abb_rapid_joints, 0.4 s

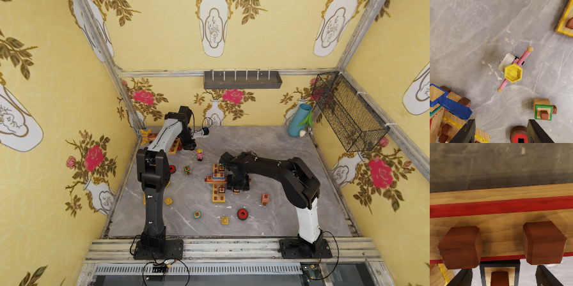R joints 45 117 83 -56 0 49, 265 -43 38, -1 -1 -100, -7 -100 1, 56. L joints -12 125 119 -69 5 61, 469 196 150, 22 -14 -96, -93 -31 -17, 47. Camera -141 58 882, 65 1 -76, 0 -100 -2
T_ROB_R: MoveAbsJ [44.6,117.1,82.9,-56.5,-0.1,49.0], vmax, fine, tool0;
T_ROB_R: g_MoveTo 55.8;
T_ROB_L: MoveAbsJ [-11.7,124.6,118.5,-69.2,5.3,60.6], vmax, fine, tool0;
T_ROB_L: g_MoveTo 47.1;

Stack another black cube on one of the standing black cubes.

T_ROB_R: MoveAbsJ [44.5,118.6,81.8,-53.6,-0.5,48.4], vmax, fine, tool0;
T_ROB_R: g_MoveTo 56.3;
T_ROB_L: g_MoveTo 46.6;
